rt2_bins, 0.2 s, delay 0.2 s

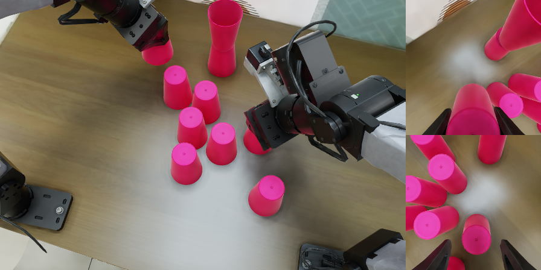R 214 -109 114, 36 34 -87, 69 -73 0, 64. L 326 117 145, 36 -30 -88, -62 -78 2, 50. Camera -96 -68 705, 39 9 -92, 21 -98 -1

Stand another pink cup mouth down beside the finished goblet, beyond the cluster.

0 128 128 128 128 128 128 77 133 128 116 129 127 127 122
